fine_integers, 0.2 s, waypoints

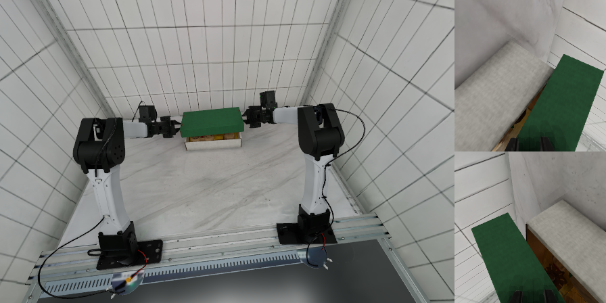R 545 -166 112, 67 48 -56, -64 -1 -77, 16. L 549 162 88, 61 -63 -48, 63 2 78, 15. Camera -164 -1 675, 66 -7 -75, -11 -99 0
54537,-16587,11245,-17237,13440,-3322,1637,54877,16207,8775,16832,12075,1747,1534

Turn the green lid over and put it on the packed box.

53754,-14886,11146,-17373,13104,-2855,1524,54757,16091,8541,16899,12204,1693,1494
